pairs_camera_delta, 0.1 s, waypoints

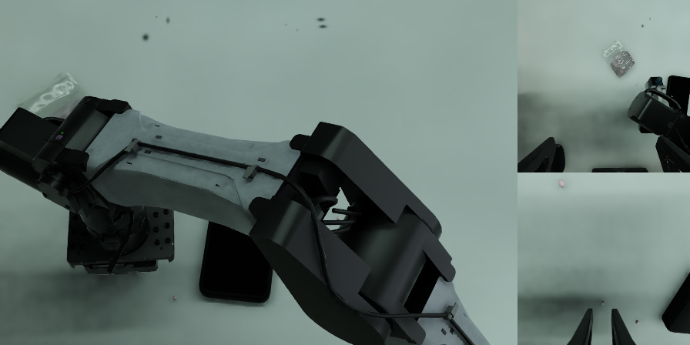R -133 98 849, 1 48 88, 100 -6 2, 19. L -276 -55 613, -4 2 100, 100 -3 4, 95. Camera 823, 0 -47 -88

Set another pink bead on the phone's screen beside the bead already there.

R: position x=+1 y=+4 z=+9 rotation rx=+0.1 ry=-0.1 rz=+0.3 grip=+1 | L: position x=+0 y=+0 z=+0
